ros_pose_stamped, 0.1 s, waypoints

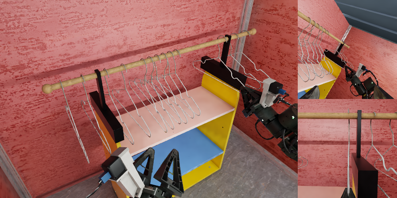R 430 -249 520, 92 3 39, 3 -100 2, 2. L 269 188 586, 56 -74 37, -79 -35 50, 70. Camera -2 351 952, 73 -37 -57, -47 -88 -3
right_pose: {position: {x: 0.4296, y: -0.2488, z: 0.5199}, orientation: {x: -0.551, y: -0.016, z: -0.834, w: 0.005}}
right_gripper: {position: 0.0020}
left_pose: {position: {x: 0.2692, y: 0.1877, z: 0.5863}, orientation: {x: 0.552, y: -0.098, z: 0.607, w: 0.563}}
left_gripper: {position: 0.0696}

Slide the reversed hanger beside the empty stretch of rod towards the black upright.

right_pose: {position: {x: 0.4293, y: -0.2496, z: 0.5205}, orientation: {x: -0.551, y: -0.015, z: -0.835, w: 0.004}}
right_gripper: {position: 0.0000}
left_pose: {position: {x: 0.2694, y: 0.1883, z: 0.5867}, orientation: {x: 0.553, y: -0.096, z: 0.608, w: 0.562}}
left_gripper: {position: 0.0700}
